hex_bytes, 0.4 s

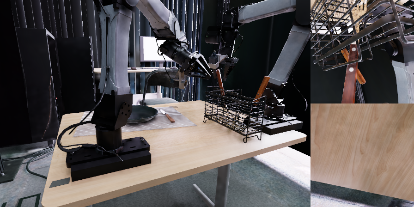R 298 73 814, -8 99 9, -71 -12 70, 42. L 190 48 639, 80 53 -27, 45 -24 86, 41. Camera 249, 0 24 97, 100 0 0

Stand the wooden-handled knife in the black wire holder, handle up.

8008008008008008008E89A07546697FF9FB92F8F8
